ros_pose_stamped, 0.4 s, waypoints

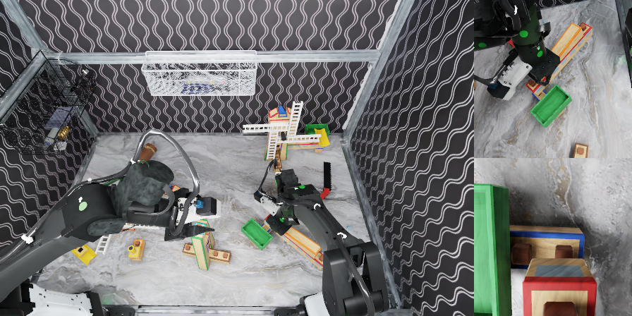R 268 -226 85, 12 18 -98, 72 -69 -3, 32. L 162 -35 352, 16 -75 -65, -97 -1 -23, 45. Camera -101 -108 914, 62 1 -79, 1 -100 -1
right_pose: {position: {x: 0.2683, y: -0.2258, z: 0.0854}, orientation: {x: -0.915, y: -0.389, z: -0.090, w: 0.057}}
right_gripper: {position: 0.0317}
left_pose: {position: {x: 0.1620, y: -0.0347, z: 0.3525}, orientation: {x: 0.611, y: -0.671, z: 0.365, w: 0.210}}
left_gripper: {position: 0.0454}

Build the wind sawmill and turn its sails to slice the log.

right_pose: {position: {x: 0.2753, y: -0.2251, z: 0.0925}, orientation: {x: -0.917, y: -0.380, z: -0.113, w: 0.048}}
right_gripper: {position: 0.0000}
left_pose: {position: {x: 0.2118, y: -0.0591, z: 0.3411}, orientation: {x: 0.591, y: -0.698, z: 0.300, w: 0.270}}
left_gripper: {position: 0.0457}
